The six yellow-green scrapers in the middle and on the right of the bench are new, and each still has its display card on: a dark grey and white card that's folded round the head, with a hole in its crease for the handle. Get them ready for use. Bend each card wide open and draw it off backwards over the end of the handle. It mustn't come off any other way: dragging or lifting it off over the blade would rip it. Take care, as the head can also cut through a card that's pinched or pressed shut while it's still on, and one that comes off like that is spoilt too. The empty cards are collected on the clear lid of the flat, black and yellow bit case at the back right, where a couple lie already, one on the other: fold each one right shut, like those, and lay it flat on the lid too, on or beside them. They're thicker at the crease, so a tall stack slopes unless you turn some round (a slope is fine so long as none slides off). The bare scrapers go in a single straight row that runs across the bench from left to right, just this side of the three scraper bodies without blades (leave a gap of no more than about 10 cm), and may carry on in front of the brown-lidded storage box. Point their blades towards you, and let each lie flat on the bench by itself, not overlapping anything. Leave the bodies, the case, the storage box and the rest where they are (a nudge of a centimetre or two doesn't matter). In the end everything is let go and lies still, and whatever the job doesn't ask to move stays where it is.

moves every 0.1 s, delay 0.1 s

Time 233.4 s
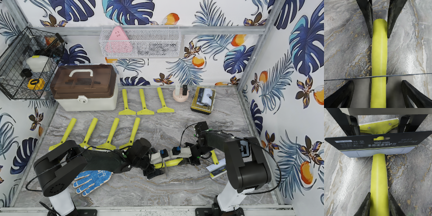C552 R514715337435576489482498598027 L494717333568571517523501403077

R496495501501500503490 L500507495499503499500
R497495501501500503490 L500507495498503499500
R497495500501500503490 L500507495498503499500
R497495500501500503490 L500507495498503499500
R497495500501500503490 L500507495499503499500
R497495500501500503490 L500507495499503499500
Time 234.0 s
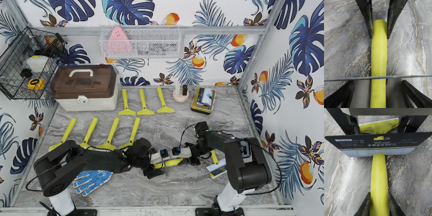C552 R514715337435576490482497598027 L494716333568571517523501403077

R497495500501500503490 L499507495499503500500
R497495500500500503490 L499507495498503500500
R497495500500500503490 L499507495498503500500
R497496500 L499507496
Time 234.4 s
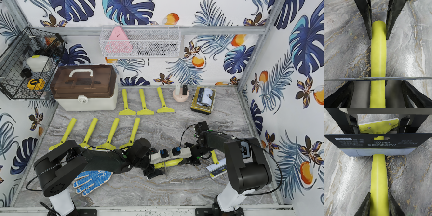C552 R514715337435576490482497598027 L495716333569570517523501403077

R497495500 L499507495
R497495500 L499508496
R497495501 L499507496
R497495500 L499507496499502501460
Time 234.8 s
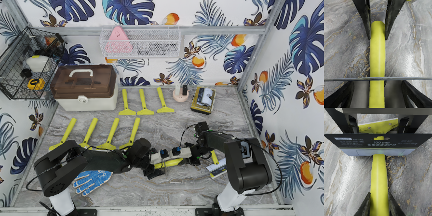C552 R514715337435576490482497598027 L495716333569570516522500402077

R497495500 L499507495499502501460
R497495500 L498508496499502501460
R497495500 L498508497499502501462
R497496500 L498508497499502501470
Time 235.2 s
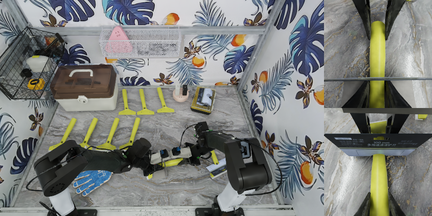C552 R514715337435576490482497598027 L495716333570570516522500402023

R497496501 L498508496499502501477
R497496501 L498508496499502501477
R497496501 L498508496499502501477
R497496501 L498508497
R497496500 L498507497
R497496501 L498507497
R497496501 L498507496
R497496501 L498507496
R497496500 L498507496
R497496500 L498508496
R497496501 L498508496
R497496501 L498507496
R497496501 L498507497
R497496501 L498507497
R497496501 L498507497
R497496501 L498507496
R497496500 L498507496
R497496501 L498507496
R497496501 L498507496
R497496500 L498507496
R497496501 L498507497
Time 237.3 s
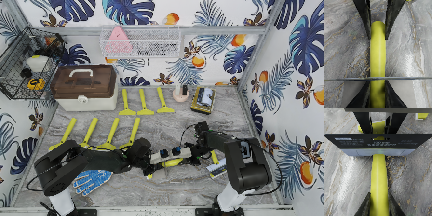C552 R514715336435576490482497598027 L495716333570570516522500402023

R497496501 L498507497
R497496501 L498507497
R497496501 L497507497
R497496501 L497507497
R497496501 L497507497
R497496501 L497507497
R497496501 L497507497
R497496501500500502524 L497507497
R497496501500500502524 L497507497
R497497501500500502522 L497507497
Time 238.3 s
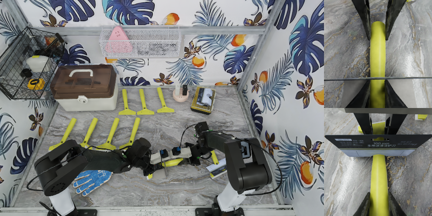C552 R513713337432572490482496598050 L495716333571569515520500402023

R504504499500500497500 L496507498
R507508498500500494500 L495508498499499503490
R509510498500501493500 L495507498499499503490
R509511498500501492500 L495507498499499503490
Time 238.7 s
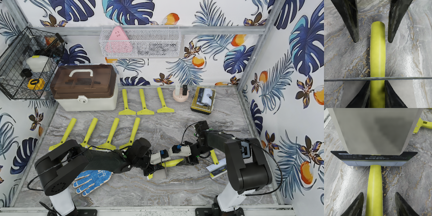C552 R511711337428569490482495598050 L495716333571569514520500402023

R510512498500501491500 L495507498499499503490
R512511498500501491500 L495507498499499503490
R513510498500501491500 L495507498499499503490
R521500499500501491500 L495505498499499503490
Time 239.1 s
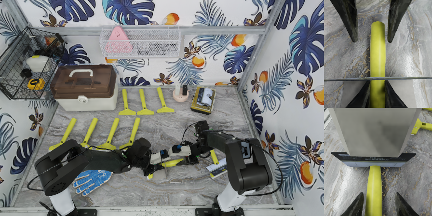C552 R511710337428569490482494598050 L495716333571568515520500402023

R528492499499501491500 L495502499499499503490
R529480497501505492500 L495491498499499503490
R526474491502508494500 L495480498499499503490
R516469481503513496500 L495464499499498503490
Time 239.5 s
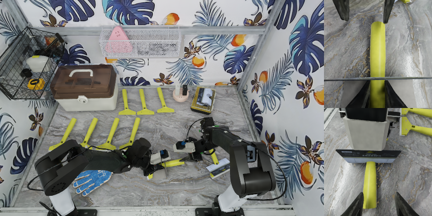C552 R516701340427568498486488598050 L494717332570570514519500402023

R508468477504517497500 L497447502500497501490
R504471475502522499500 L499434512502492498490
R503473479501525500500 L498428520503488496490
R500476486501527501500 L490440527503480496490
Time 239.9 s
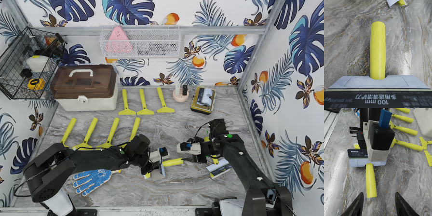C552 R516686334424563515498474597050 L493707332568572513521498402023

R499479493501529501500 L484454531502475497490
R494490506502532500500 L478466536502470498490
R491498518503535500500 L478469540502468497490
R488503531505539501500 L478464542504467495490
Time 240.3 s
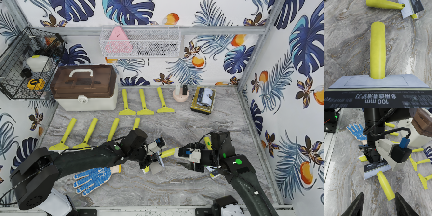C552 R510673324421553530513467594050 L489700337563573525538499408023

R488502542508543502500 L479457543505467494490
R489496548511545504500 L482453539506470493490
R493491550514545506500 L486453535506474493490
R499490549513542506500 L490455529506479493490
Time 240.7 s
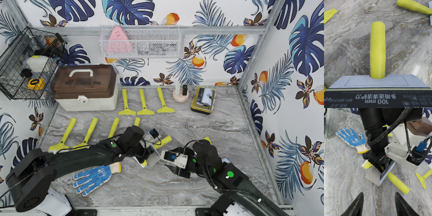C552 R499674324425550544529465589050 L483697346553574541560500420023

R504491547512537506500 L493460522506484493490
R507491544512533505500 L495464517506489494490
R508493538511528505500 L497465514506491494490
R508494532510524504500 L499465513506493493490
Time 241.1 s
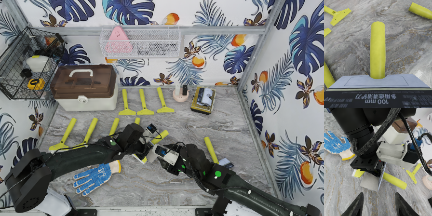C552 R493673331434545561547461579050 L481695349548574546568501427023

R508494529509522504500 L500464513506493493490
R509496528508520503500 L500463513507494492490
R509498527507518502500 L501463513507494493490
R510499527506517502500 L501463513507494493490
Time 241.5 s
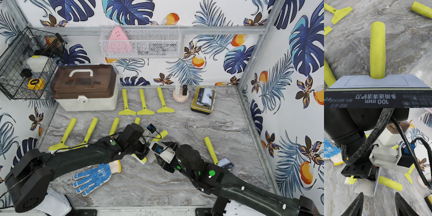C552 R491673334437542565551460576050 L480695349548575546569500428023

R511499524506516502500 L501464513507494493490
R513497521505516502500 L501464513507495492490
R514496519505515502500 L501464512507495492490
R515497519505515501500 L501464512507495492490
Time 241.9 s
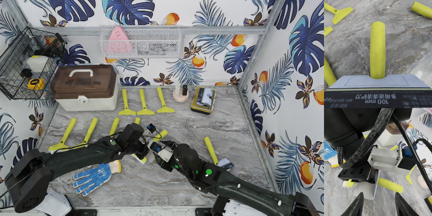C552 R490673335437541566552460575050 L480695349548575547569501428023

R515497519505515501500 L502464512507495493490
R514497518505515501500 L502465512507495493490
R514497518505515501500 L502465512506495493490
R514497519505515501500 L502465512507495493490
R515497519505515501500 L502465512507495493490
R515497519505515501500 L502465512507495493490
R514497519505515501500 L502465512507495492490
R514497518505515501500 L502465512507495492490
R514497518505515501500 L502465512507495493490
R515497519505515501500 L502465512507495493490
R515497519505515501500 L502465512507495492490
R515497519505515501500 L502465512507495492490
R514497518505515501500 L502465512507495493490
R514497518505515501500 L502465512507495493490
R514497518505515501500 L502465512507495493490
R515497519505515501500 L502465512507495492490
R515497519505515501500 L502465512507495492490
R514498517505514501500 L502469511506496493490
R514499516504513500500 L502474510505496494490
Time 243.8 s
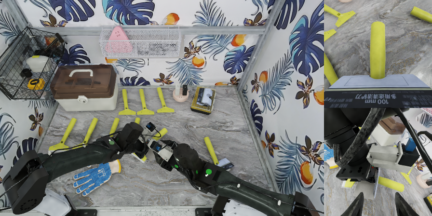C552 R490672336438540567554460574050 L480692349548573548570501429023

R514500515504513500500 L502476510505496495490
R514501515504513499500 L501476509505496495490
R514501515504513499500 L501476509504496495490
R514501515504513499500 L502474510505496494490
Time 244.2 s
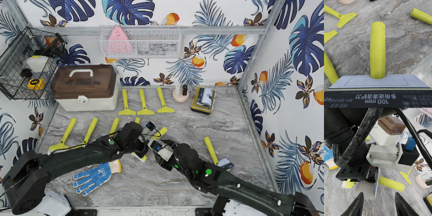C552 R490672336438540568555460573050 L480692350548573549571501429023

R514501515504513500500 L502470511506496493490
R514501515504512500500 L502468513506495493490
R514501515504512499500 L503465514507495492490
R514502514503512499500 L503466513506495492490
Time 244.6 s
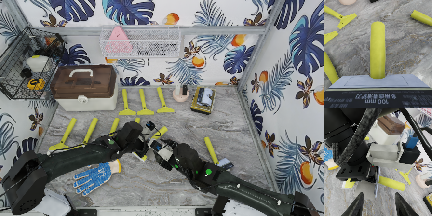C552 R490672336438539568555460573050 L480691350549572550571501430023

R513501514503512499500 L502470511506495493490
R513502514503512499500 L501473510505496494490
R513502514503512499500 L501474509505496494490
R513501514504512499500 L501474509505496494490
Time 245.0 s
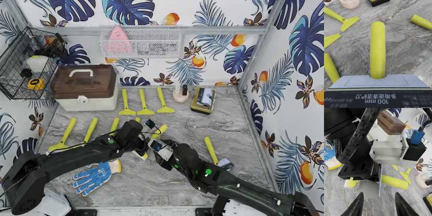C552 R490672336438540568555460573050 L480689352549571551572500431023

R514501514504512499500 L501474509505496494490
R514500514504512499500 L501474509505496494490
R514501514504512499500 L501474509505497494490
R514501514504512499500 L501474509505497494490
R514501514504512499500 L501474508505497494490
R514500514504512499500 L501474508505497494490
R513500514504512499500 L502474508505497494490
R514501514504512499500 L502475508505497494490
R514501514504512499500 L502475508505497494490
R514501514504512499500 L502475508505497495490
R514501514504512499500 L502475508505497495490
R514501514504512499500 L502475508505497495490
R513501513503511499500 L501476507505497495490
R512500512503511499500 L501476507505497495490
R512501512503511499500 L501479506504497495490
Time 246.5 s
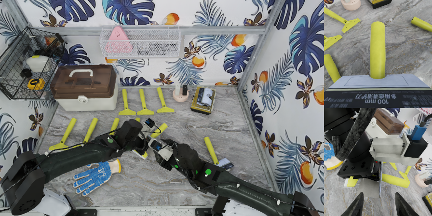C552 R490672336439539569556459572050 L481688352549570552572500431023

R512501512503511499500 L501482506504498496490
R512500512503510499500 L501484505503498496490
R512500512503510499500 L501484505503498496490
R512500511503510499500 L501484505503498496490
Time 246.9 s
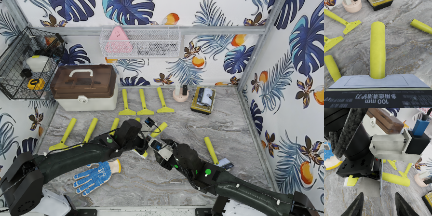C552 R491672337440539569556459572050 L481687352549569553573500431023

R511500511503510499500 L501484505503498496490
R513502514502510500500 L501484505503498496490
R514503517502510500500 L501486505503498496490
R512507523501510501500 L501490504502498497490
R508510525500508501500 L501495503
